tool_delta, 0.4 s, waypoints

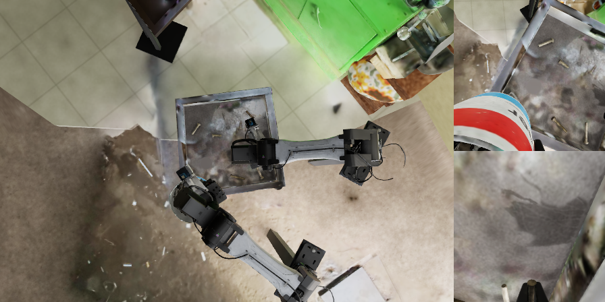R 113 1380 65, 1 100 6, 93 -3 37, 6. L -74 1207 -32, -20 86 47, 83 -11 54, 9. Camera 1426, 0 100 5, 100 0 0

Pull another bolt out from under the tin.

R507494523504505507518 L500500500500500500491
